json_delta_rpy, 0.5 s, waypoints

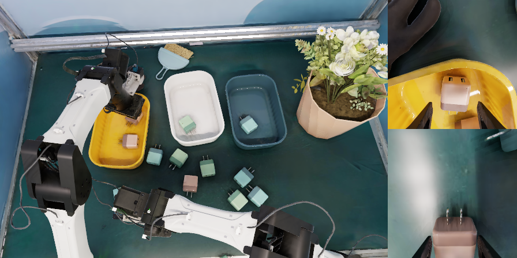R 150 128 24, 2 13 -99, 100 -9 1, 53. L 471 210 60, 16 -7 -98, -41 -91 -1, 53. Camera 73 20 847, 38 0 -92, -5 -100 -2

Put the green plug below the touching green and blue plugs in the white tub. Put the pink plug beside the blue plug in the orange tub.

{"right": {"position": {"x": -4.7, "y": -0.4, "z": 27.6}, "rotation": {"roll": -0.7, "pitch": 0.6, "yaw": 1.0}, "grip": 0.68}, "left": {"position": {"x": -31.9, "y": -13.9, "z": 59.9}, "rotation": {"roll": 0.1, "pitch": 0.7, "yaw": 3.2}, "grip": 0.68}}
